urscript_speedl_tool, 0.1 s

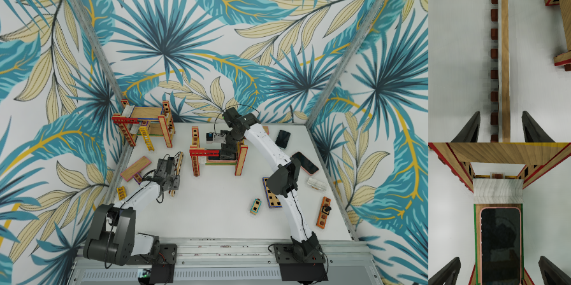R 49 728 537, -40 91 10, 0 -11 99, 93. L -195 840 421, 4 86 50, 100 0 -8, 48. Camera 896, 1 78 62, 100 -2 0

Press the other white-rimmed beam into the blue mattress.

speedl(in_tool([-0.001, 0.007, -0.002, 0.00, 0.00, 0.00]), a=5) # right
rq_move(0) # right
speedl(in_tool([0.004, -0.002, -0.001, 0.00, 0.00, 0.00]), a=5) # left
rq_move(121) # left
